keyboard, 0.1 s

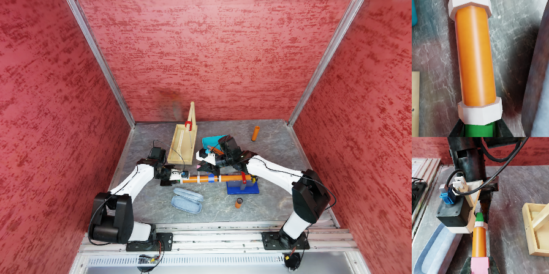R -31 694 388, -88 47 -2, -4 -2 100, 14. L -150 806 383, 46 87 16, -7 22 -97, 27. Camera 888, 0 77 64, 100 0 0

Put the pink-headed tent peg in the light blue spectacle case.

R> x14 L> x27
